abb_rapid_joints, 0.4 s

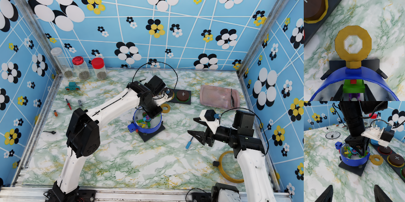R joints -10 56 41 -34 -64 -47, 247 -196 214, 44 83 -34, 88 -47 0, 58. L joints -42 126 114 -58 3 12, 372 -42 105, 20 -26 -94, -81 -58 -1, 27. Camera -93 -31 884, 56 1 -83, 2 -100 1
T_ROB_R: MoveAbsJ [-10.0,56.1,40.7,-34.2,-64.1,-46.9], vmax, fine, tool0;
T_ROB_R: g_MoveTo 58.2;
T_ROB_L: MoveAbsJ [-42.1,126.0,114.3,-58.4,3.0,12.0], vmax, fine, tool0;
T_ROB_L: g_MoveTo 27.0;

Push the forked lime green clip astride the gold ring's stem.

T_ROB_R: g_MoveTo 57.3;
T_ROB_L: MoveAbsJ [-42.1,126.3,112.5,-56.5,3.5,12.2], vmax, fine, tool0;
T_ROB_L: g_MoveTo 0.0;
